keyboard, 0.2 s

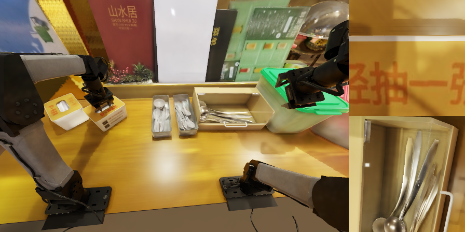R 387 257 327, 19 83 52, 15 50 -85, 70. L -345 448 437, -16 98 12, 63 1 78, 45. Camera 543, 2 76 65, 100 -3 0

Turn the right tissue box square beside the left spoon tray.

L> w1 z2
